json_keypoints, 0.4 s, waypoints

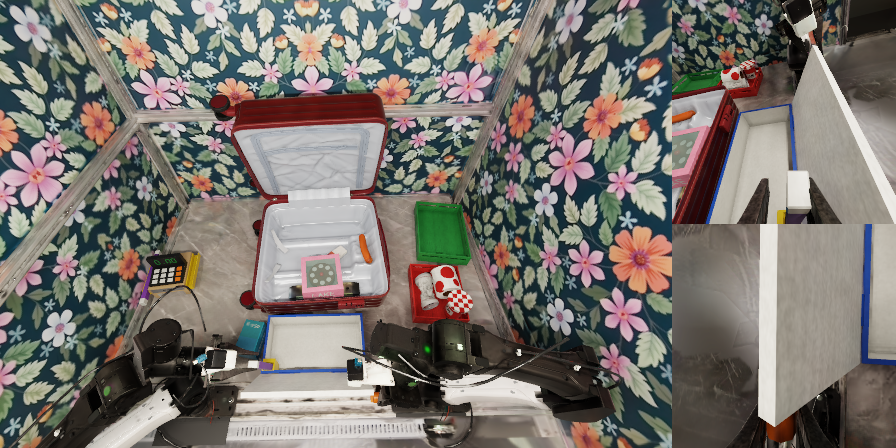R -23 -160 180, -25 41 -88, 96 0 -27, 21. L 41 119 223, 7 -93 -35, -98 1 -22, 25. Camera -135 -72 897, 64 0 -77, -2 -100 -2
{"right": {"points": [7.6, -208.6, 285.1, -42.4, -159.8, 185.3, -2.7, -159.7, 174.0]}, "left": {"points": [32.5, 231.6, 264.7, 18.6, 119.7, 217.9, 63.0, 119.3, 227.8]}}

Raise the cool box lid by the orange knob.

{"right": {"points": [18.1, -208.0, 294.4, -21.6, -159.9, 190.7, 8.3, -160.1, 183.7]}, "left": {"points": [35.0, 236.3, 320.9, 22.0, 128.3, 265.1, 67.2, 128.1, 274.1]}}
